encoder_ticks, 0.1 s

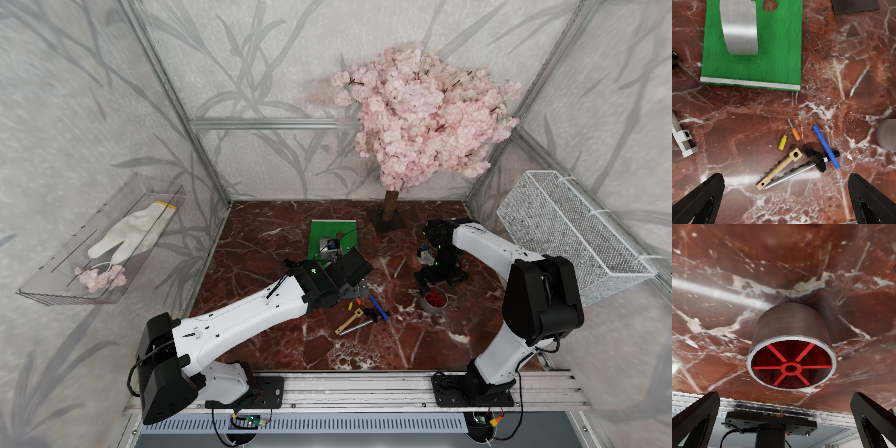R joints 10 103 75 -76 1 -6, 258 -263 91, -26 -6 -97, 27 -96 -1, 95. L joints -55 85 72 -51 -18 -55, 237 42 189, 50 -16 -85, 0 -98 19, 96. Camera -54 58 797, 64 0 -77, -1 -100 0
2157,3224,2897,1179,2060,1980,95,1418,3015,2864,1463,1841,1423,96

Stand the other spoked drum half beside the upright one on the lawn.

2151,3214,2890,1164,2070,1986,96,1418,3015,2864,1463,1841,1423,96
